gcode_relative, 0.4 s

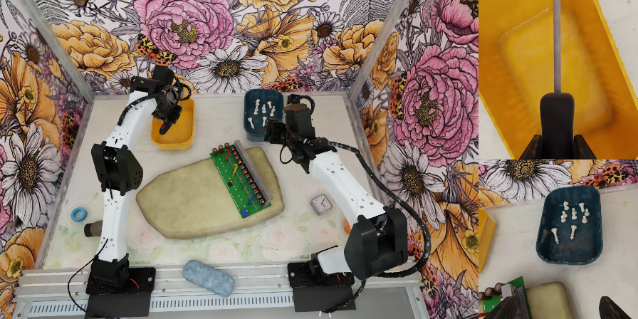R 412 -188 222, 78 17 -60, 4 -97 -23, 71. L 538 184 118, 33 -1 -94, -39 -91 -13, 26. Camera -113 -39 919, 50 -3 -86, -3 -100 1

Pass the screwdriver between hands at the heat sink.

T1 G91 G1 X1.1 Y21.8 Z12.4 A3.1 B3.8 C2.3 S65.0
T2 G91 G1 X-11.4 Y-12.5 Z4.8 A-3.0 B-0.1 C-0.8 S0.0
